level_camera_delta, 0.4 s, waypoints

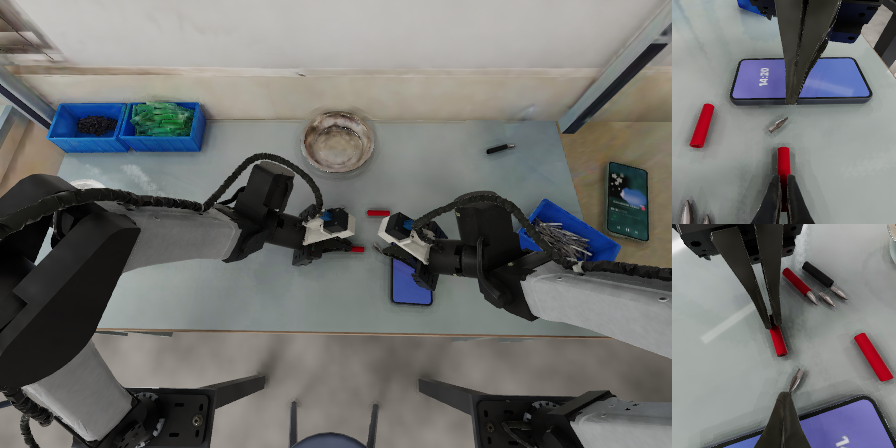R 89 571 175, -73 62 27, 35 1 94, 0. L 8 580 191, 86 50 -7, -8 0 -100, 7. Camera 602, -1 93 38, 100 2 0

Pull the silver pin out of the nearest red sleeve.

R498498503498504497517 L504494503499499501499
